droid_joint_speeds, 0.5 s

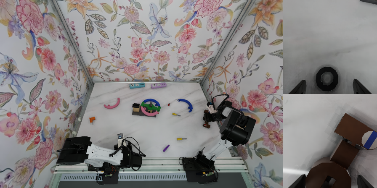R joints -35 104 61 -32 -13 -39, 324 -484 21, 34 3 -94, 11 -99 0, 68. L joints -91 73 26 -55 -47 -108, 122 189 46, 75 13 -65, 20 -98 2, 63. Camera -128 70 892, 63 -1 -77, -1 -100 0

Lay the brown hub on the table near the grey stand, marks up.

[0.00, 0.00, 0.00, 0.00, 0.00, 0.00, 0.27, 0.01, -0.01, 0.00, 0.01, 0.00, 0.02, 0.34]
